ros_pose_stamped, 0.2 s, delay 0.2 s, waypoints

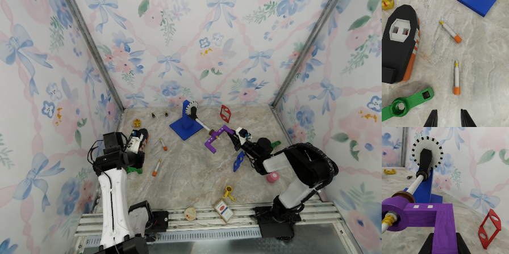R 376 -133 167, 79 61 -1, 59 -76 26, 20. L 228 324 213, 54 -14 -83, -24 -97 1, 24. Camera -123 113 859, 62 -3 -78, -5 -100 1
right_pose: {position: {x: 0.3762, y: -0.1325, z: 0.1665}, orientation: {x: -0.635, y: -0.316, z: -0.691, w: 0.140}}
right_gripper: {position: 0.0199}
left_pose: {position: {x: 0.2279, y: 0.3245, z: 0.2133}, orientation: {x: 0.949, y: -0.113, z: 0.292, w: 0.041}}
left_gripper: {position: 0.0238}

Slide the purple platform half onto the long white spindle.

right_pose: {position: {x: 0.4075, y: -0.1039, z: 0.1665}, orientation: {x: -0.636, y: -0.316, z: -0.691, w: 0.139}}
right_gripper: {position: 0.0000}
left_pose: {position: {x: 0.2276, y: 0.3245, z: 0.2131}, orientation: {x: 0.949, y: -0.109, z: 0.292, w: 0.041}}
